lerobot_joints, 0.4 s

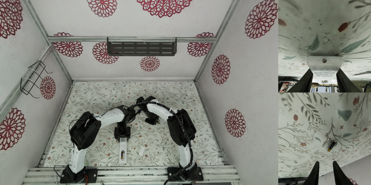R joints 34 117 88 -72 18 -23, 315 -157 61, 6 -35 -94, 84 -48 23, 31. L joints -42 119 79 -66 14 -43, 201 65 18, -36 0 -93, 3 -100 -2, 49. Camera -107 -26 915, 62 -2 -78, -2 -100 1
{"right_j1.pos": 34.1, "right_j2.pos": 116.8, "right_j3.pos": 87.5, "right_j4.pos": -71.6, "right_j5.pos": 17.7, "right_j6.pos": -22.8, "right_grip.pos": 34, "left_j1.pos": -42.1, "left_j2.pos": 118.8, "left_j3.pos": 79.5, "left_j4.pos": -66.4, "left_j5.pos": 14.3, "left_j6.pos": -43.4, "left_grip.pos": 52}

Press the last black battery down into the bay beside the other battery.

{"right_j1.pos": 33.0, "right_j2.pos": 122.2, "right_j3.pos": 95.5, "right_j4.pos": -76.5, "right_j5.pos": 21.3, "right_j6.pos": -7.2, "right_grip.pos": 35, "left_j1.pos": -41.9, "left_j2.pos": 118.6, "left_j3.pos": 78.8, "left_j4.pos": -64.8, "left_j5.pos": 13.4, "left_j6.pos": -43.7, "left_grip.pos": 37}
